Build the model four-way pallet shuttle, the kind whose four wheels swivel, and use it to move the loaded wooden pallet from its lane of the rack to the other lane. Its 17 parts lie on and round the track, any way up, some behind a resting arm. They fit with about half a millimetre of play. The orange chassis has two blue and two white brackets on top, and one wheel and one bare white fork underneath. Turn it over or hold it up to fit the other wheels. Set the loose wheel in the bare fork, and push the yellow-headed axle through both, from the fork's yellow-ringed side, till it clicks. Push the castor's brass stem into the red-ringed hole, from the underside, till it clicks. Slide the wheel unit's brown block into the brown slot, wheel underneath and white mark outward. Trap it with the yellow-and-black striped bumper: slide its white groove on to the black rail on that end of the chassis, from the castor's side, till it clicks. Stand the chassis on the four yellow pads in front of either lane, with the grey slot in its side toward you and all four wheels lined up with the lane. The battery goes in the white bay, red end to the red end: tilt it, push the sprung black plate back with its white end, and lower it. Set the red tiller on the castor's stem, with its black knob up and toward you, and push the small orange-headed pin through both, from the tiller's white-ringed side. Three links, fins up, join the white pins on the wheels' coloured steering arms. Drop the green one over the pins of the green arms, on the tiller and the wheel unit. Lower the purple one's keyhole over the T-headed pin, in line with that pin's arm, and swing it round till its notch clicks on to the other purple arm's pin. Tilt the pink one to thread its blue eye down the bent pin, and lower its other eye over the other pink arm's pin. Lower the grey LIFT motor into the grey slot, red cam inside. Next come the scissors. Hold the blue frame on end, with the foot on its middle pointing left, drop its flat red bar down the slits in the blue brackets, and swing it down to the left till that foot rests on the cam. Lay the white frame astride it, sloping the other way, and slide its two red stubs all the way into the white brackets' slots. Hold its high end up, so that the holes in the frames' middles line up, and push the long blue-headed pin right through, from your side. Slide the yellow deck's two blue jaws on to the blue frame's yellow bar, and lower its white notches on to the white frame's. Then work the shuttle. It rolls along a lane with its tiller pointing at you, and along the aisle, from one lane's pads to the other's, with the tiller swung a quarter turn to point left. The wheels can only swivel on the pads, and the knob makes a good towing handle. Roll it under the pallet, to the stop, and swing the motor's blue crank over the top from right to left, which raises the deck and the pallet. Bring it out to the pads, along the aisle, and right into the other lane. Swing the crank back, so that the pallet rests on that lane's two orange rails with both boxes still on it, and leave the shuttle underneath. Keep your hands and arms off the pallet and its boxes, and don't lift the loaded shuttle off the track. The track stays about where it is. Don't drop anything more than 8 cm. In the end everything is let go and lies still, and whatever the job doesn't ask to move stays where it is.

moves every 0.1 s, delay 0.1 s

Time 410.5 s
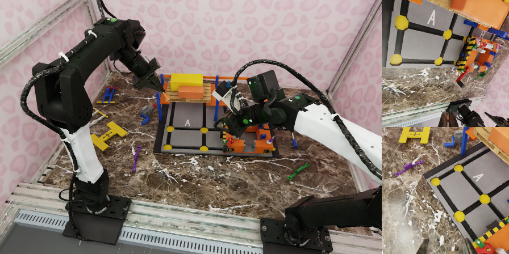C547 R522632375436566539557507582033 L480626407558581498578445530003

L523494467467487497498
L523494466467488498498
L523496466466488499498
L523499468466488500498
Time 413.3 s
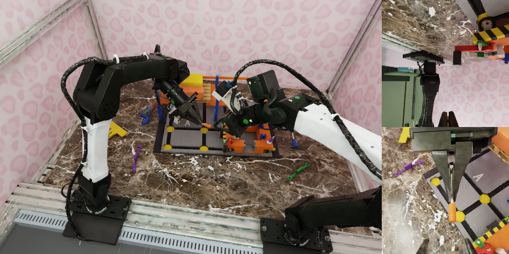C547 R522632375436566539557507582033 L511645386566557452559499581003

L496500491492499503498
L497500494495500502498
L498500497
hold
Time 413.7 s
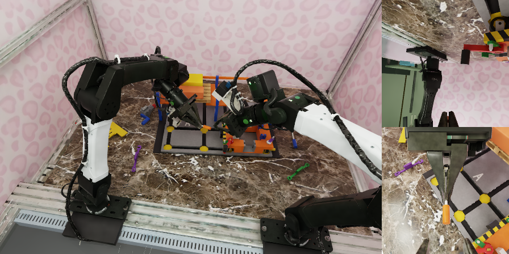C547 R522632375436566539557507582033 L510645383565555448558507581003

hold
hold
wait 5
R502511498497501496507 L497488504503500499498
R504522497494502491507 L493478506505500499498
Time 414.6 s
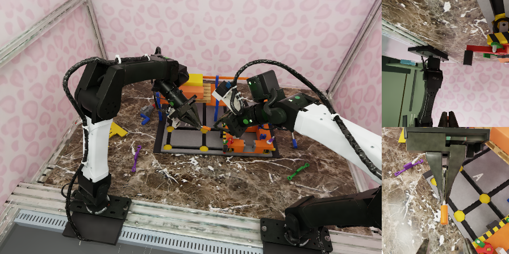C547 R522632375436567539557507582034 L510645383565555447559508581003

R507535495491503486500 L484474511512501498498
R511542493490504483500 L475474515519503497498
R513538492491504483500 L466476516525504497498
R514535491492504484500 L464475516530506497498
